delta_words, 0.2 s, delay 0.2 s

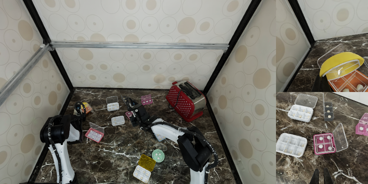R -13 792 501, -33 69 64, 89 -1 46, 10. L -416 831 583, -27 12 96, 93 31 22, 3. Camera 900, 1 74 67, 100 -1 0

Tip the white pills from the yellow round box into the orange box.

R right 0 close 1 L right 1 up 1 near 4 tipaway 0 close 3
